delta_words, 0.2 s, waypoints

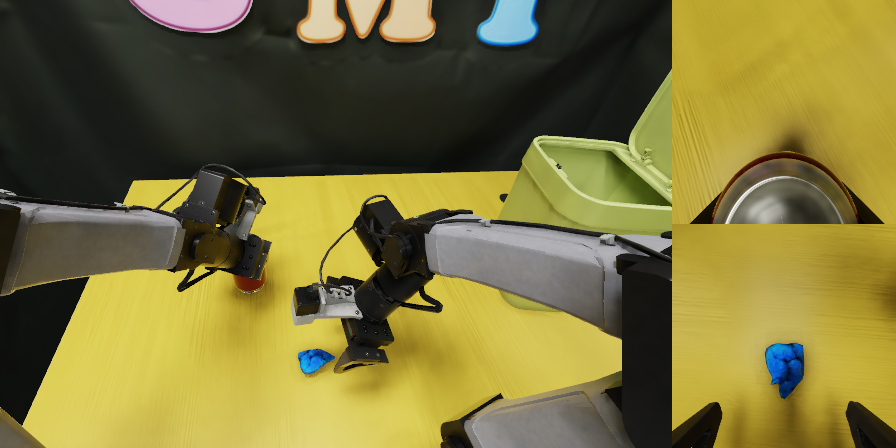R 37 490 276, -49 86 -10, -24 -2 97, 91. L -126 487 437, 17 77 61, 96 0 -27, 65. Camera 568, 6 67 74, 100 -8 0

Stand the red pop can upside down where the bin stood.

R right 4 down 2 near 7 tipnear 2 tipright 1 open 1 L right 0 close 2
